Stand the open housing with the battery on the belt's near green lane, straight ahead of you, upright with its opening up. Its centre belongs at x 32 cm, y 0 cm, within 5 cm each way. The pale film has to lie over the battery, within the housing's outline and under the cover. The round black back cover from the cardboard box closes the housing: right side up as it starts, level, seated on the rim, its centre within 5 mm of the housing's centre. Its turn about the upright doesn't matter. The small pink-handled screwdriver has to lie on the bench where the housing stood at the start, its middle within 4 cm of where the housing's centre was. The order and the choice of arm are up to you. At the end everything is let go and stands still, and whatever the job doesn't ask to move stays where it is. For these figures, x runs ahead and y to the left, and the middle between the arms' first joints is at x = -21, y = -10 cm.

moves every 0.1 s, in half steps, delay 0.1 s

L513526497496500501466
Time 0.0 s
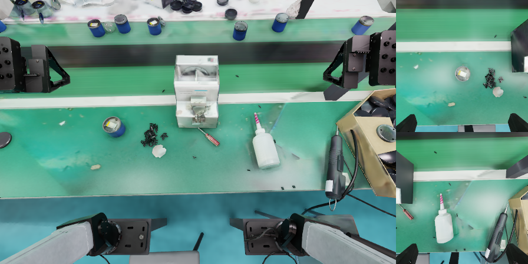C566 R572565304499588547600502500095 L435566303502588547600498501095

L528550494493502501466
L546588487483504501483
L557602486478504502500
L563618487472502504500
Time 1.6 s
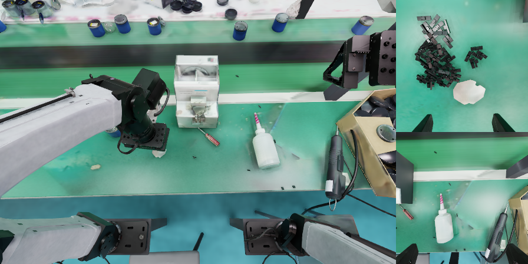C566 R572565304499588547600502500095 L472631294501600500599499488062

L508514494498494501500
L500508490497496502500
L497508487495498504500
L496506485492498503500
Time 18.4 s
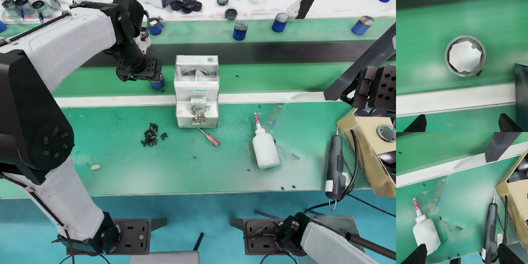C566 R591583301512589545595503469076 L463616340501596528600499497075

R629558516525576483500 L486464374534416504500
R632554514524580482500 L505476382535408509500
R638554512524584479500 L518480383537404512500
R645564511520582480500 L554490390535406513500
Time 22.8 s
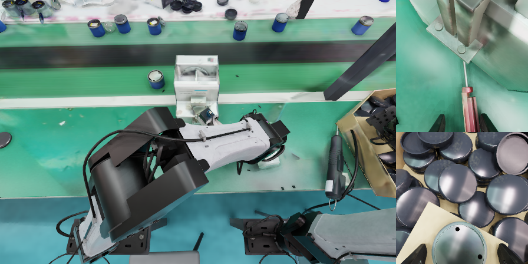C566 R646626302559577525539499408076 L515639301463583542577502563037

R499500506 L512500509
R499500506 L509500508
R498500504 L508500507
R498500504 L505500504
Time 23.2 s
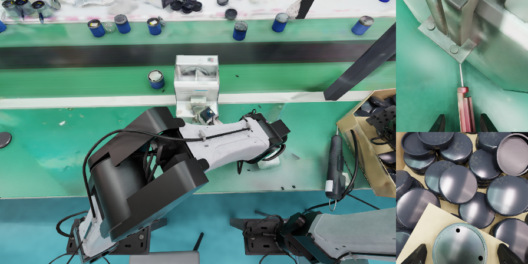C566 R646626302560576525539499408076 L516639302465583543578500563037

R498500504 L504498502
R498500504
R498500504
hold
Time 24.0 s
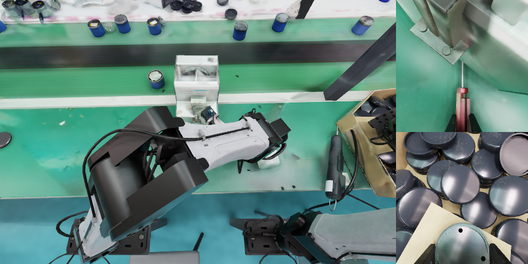C566 R646626303559576526540500409057 L517639303466583544578499562013

R500498500500500500492 L498500497498498501494
R500498500500500500492 L498500497498498501494
R494468502 L493488478
R488436504 L487474460
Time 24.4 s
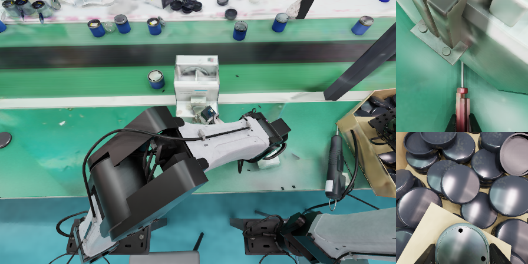C566 R646626303559577526540500409057 L516638303465583544578500563013

R454398513 L456450453
R429360522 L429426451
R386358533505494496490 L402418465501506494490
R362380528502492499490 L388430480502510493490
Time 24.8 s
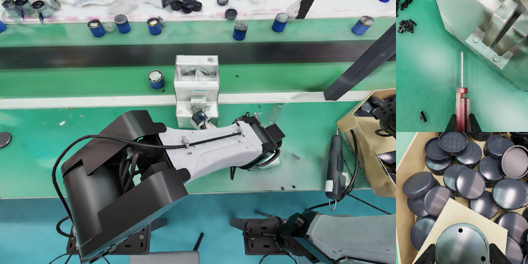C566 R636610308558576530545501411057 L506631296463583543578502563013

R346414520496490501490 L377460492502516496490
R343434516494488502490 L378484506502520496490
R344438514496486501490 L386494513502524496490
R349436514499486498490 L391494519505528494490
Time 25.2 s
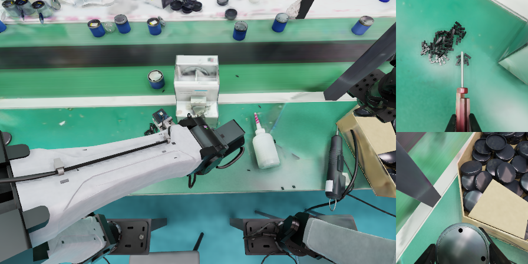C566 R609600316552577537558500419057 L481627293464584542579504561013

R350436515502486496490 L399492533507532492490
R348438516504484495490 L399492543508534494490
R350446515504482495490 L406492558506534495490
R354452514504482495490 L410494567506534495490
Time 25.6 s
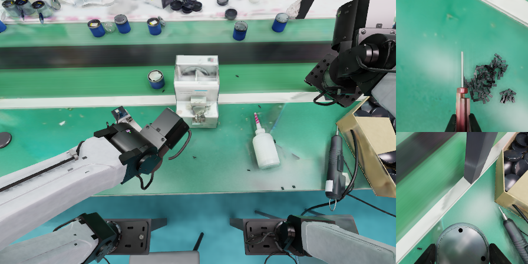C566 R580593323544577547573501431057 L458627296468584543582503557013

R355462519502480496490 L416496571506532498490
R355474522501480494490 L420496572509530498490
R353478523501478494490 L445514566510530497490
R353476523504476495490 L464532558513528497490
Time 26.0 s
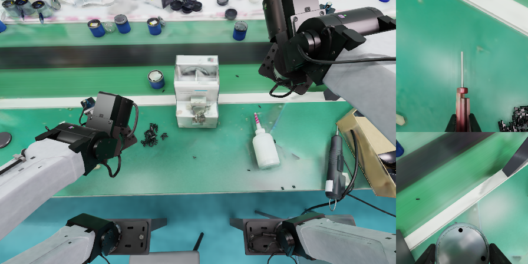C566 R552590329534577555585500447057 L440628302469586541583504555013

R354472527504476495490 L493544546513526497490
R352470528505474496490 L509540541515522496490
R352472531505474496490 L513516543520516497490
R351474530504472495490 L513502543522510496490
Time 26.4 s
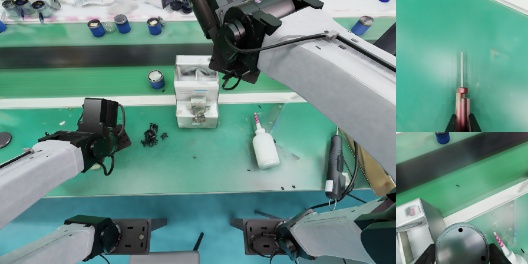C566 R523587335522576561593501465057 L438637303473587541588505548013

R351474530504474495490 L511500537520508497490
R348476529504472495490 L510502530516506498490
R348484529502472493490 L510500525515506496490
R350492528501472492490 L510498523513506497490
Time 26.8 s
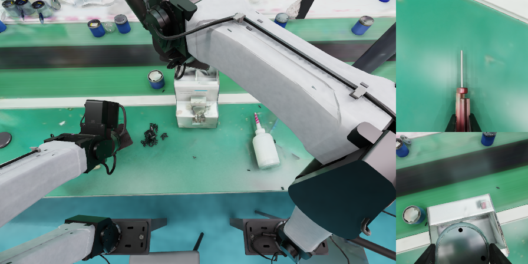C566 R495585342510574566598504481057 L438638305473586544588503547013

R359524531500474490490 L510496520512506496490
R368556529497474490490 L510496520510506497490
R404604524495476486490 L509496518510506497490
R428632525494478489490 L509496518510506497490
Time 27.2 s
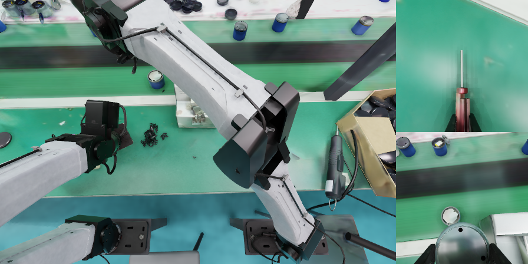C566 R470592350501573569600503495057 L438639305473585545588503547013

R461636518495484491490 L508496517510506497490
R465618530504490502490 L507494515509506498490
R470596530508494507490 L504494512507504499490
R475580530509496508490 L502494509
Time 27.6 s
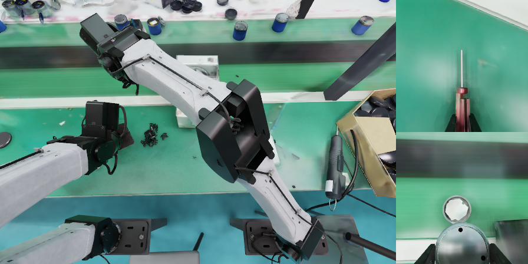C566 R467616351501577564600497502057 L439639307476584548590500544013

R477556526508498507490 L499496506
R483542521506500505490
R491522517505500504490
R497512510
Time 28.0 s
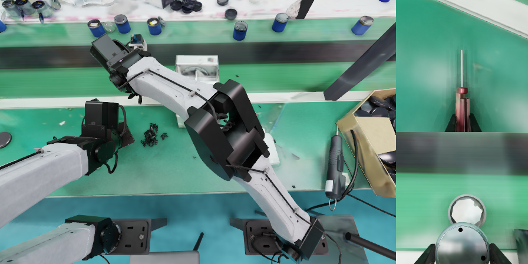C566 R464624353498575566600500503057 L439638308476583550590499544013

R502506506
R505506504
R507506502
R507506502
